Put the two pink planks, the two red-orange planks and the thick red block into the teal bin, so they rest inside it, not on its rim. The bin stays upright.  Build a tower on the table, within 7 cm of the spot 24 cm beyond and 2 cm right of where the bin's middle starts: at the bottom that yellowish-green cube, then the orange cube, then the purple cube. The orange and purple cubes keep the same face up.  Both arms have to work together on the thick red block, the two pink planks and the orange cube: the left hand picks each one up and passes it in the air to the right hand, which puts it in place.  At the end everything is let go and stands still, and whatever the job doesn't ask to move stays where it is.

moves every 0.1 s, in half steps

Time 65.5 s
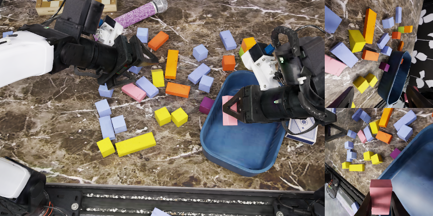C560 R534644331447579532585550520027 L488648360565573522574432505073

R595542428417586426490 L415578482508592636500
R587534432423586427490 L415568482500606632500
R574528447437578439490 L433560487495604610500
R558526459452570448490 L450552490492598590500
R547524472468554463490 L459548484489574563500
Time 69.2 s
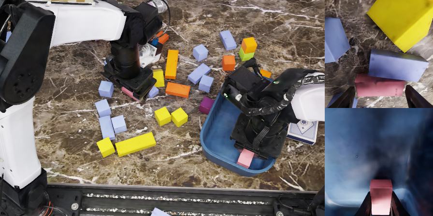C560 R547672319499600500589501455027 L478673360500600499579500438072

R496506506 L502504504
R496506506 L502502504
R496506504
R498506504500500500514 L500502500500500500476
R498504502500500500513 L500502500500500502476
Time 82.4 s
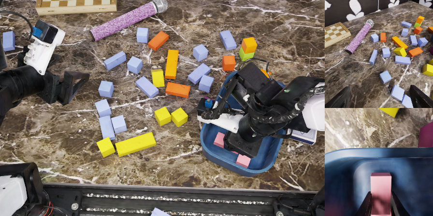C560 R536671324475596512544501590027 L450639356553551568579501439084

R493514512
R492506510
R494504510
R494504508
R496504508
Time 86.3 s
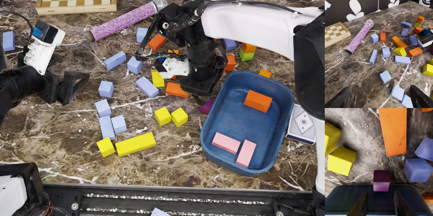C560 R523663350515599492546500589039 L450639356553551568579500439084

hold
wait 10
R496504504502502502500
R494510508504504504500
R498522508504506504500
R498534510504508504500
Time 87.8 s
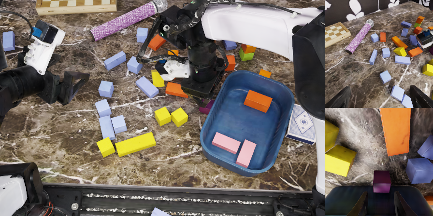C560 R524665350516598491546500589039 L450639356553551568579500439084

R496538510504506504500
R492538510504506504500
R490534508
R492530506502504502500
R492524506
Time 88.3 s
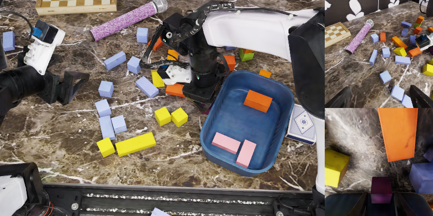C560 R525669350515599492547500588039 L450639356553551568579500439084

R492520506
R494518504
R496518502
R496518502
R496518502
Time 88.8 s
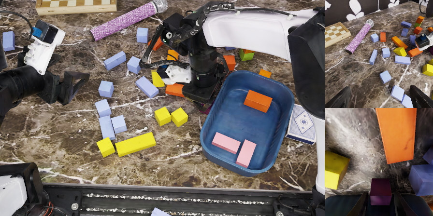C560 R525670350514599493547500588039 L450639356553551568579500439084

R496516502
R498514502
R498508500
hold
hold
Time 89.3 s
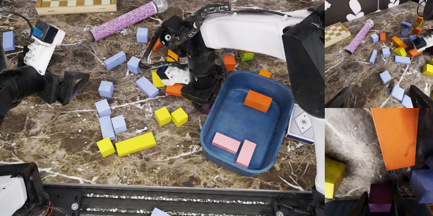C560 R524671351515599492548500588039 L450639356553551568579500439084

hold
R500498500500500498477
R500498500500500498478
R500498500500500498488
R500498500498500500489
R500498500498500500489
hold
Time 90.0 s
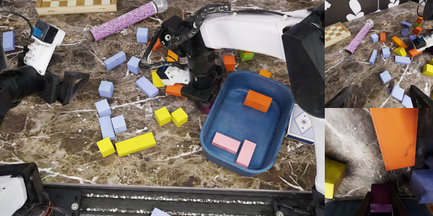C560 R524672351515599492549500587029 L450639356553551568579500439084

R502494496498500498490
R506490494
R508468490496500496490
R510446490494500496490
R508414492
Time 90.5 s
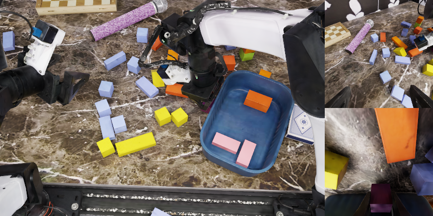C560 R525668350517598490549501587029 L450639356553551568579500439084

R508396492
R508386490500504500490
R508380490500508502490
R514392503502532504490
R521406517504554506490
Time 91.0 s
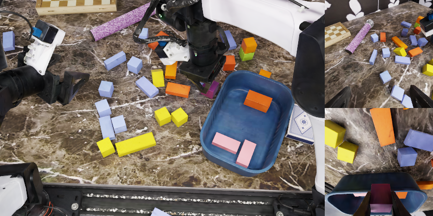C560 R524652352516598489555500584029 L450639356553551568579500439084

R542434536502588506490
R552456550500612506490
R559474559498630506490
R557488563496638504490
R553492566494640504490
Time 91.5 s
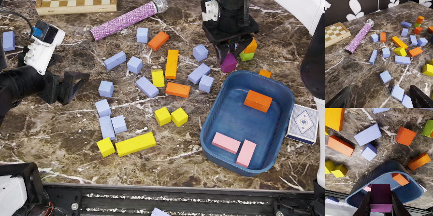C560 R536645366504599485597500526029 L450639356553551568579500439084

R551488570496642506490
R551486572498642506490
R551484572498644506490
R551486572498644506490
R551488574498644506490
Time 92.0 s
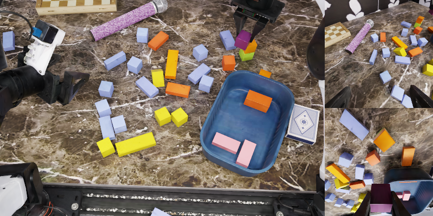C560 R549644383489599489580502440029 L450639356553551568579500439084

R551494572498634506490
R547498570500624506490
R534510550500592504490
R522518537500564504490
R509516522500538502490
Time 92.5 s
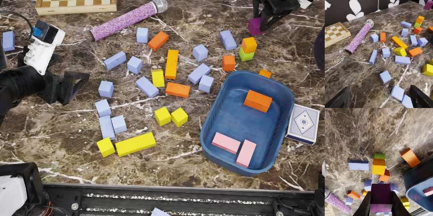C560 R559646393484599496529501404029 L450639356553551568579500439084

R500518510500520502490
R498516506500510502490
R498510504
R496500508
R496498506
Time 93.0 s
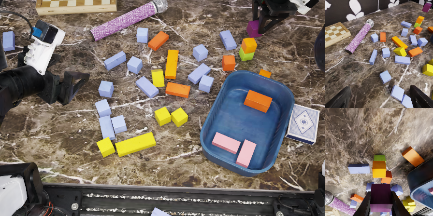C560 R558648393483598495523499403029 L450639356553551568579500439084

R498496506
R498496506
R498496504
R498496502
R500494502
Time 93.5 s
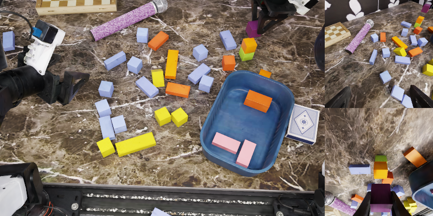C560 R558649393483598496523500403029 L450639356553551568579500439084

R500490502
R500490502
R500490500
R500490500
R500490500
R500490500
R500490500
R500490500
R500492500
R500494500
hold
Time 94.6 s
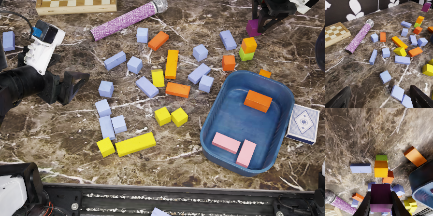C560 R558648393483598497523501403029 L450639356553551568579500439084

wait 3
R500504506
R498508510504500500490
R500522510
R500542508
R502548502
